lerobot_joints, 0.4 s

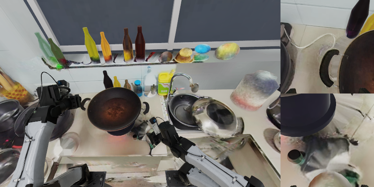R joints 37 49 26 -14 0 0, 228 -106 124, 63 48 -61, 61 -79 0, 70. L joints 10 65 79 -50 1 0, 324 335 326, 80 12 -59, 16 -99 1, 70. Camera -104 -49 812, 69 1 -72, -1 -100 -3
{"right_j1.pos": 37.3, "right_j2.pos": 48.9, "right_j3.pos": 25.7, "right_j4.pos": -14.3, "right_j5.pos": 0.0, "right_j6.pos": 0.1, "right_grip.pos": 76, "left_j1.pos": 10.2, "left_j2.pos": 65.3, "left_j3.pos": 78.7, "left_j4.pos": -49.8, "left_j5.pos": 0.8, "left_j6.pos": 0.2, "left_grip.pos": 76}

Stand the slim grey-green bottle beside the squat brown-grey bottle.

{"right_j1.pos": 37.7, "right_j2.pos": 48.7, "right_j3.pos": 25.5, "right_j4.pos": -14.0, "right_j5.pos": 0.5, "right_j6.pos": -0.2, "right_grip.pos": 31, "left_j1.pos": 10.2, "left_j2.pos": 65.3, "left_j3.pos": 78.7, "left_j4.pos": -49.8, "left_j5.pos": 0.8, "left_j6.pos": 0.2, "left_grip.pos": 76}
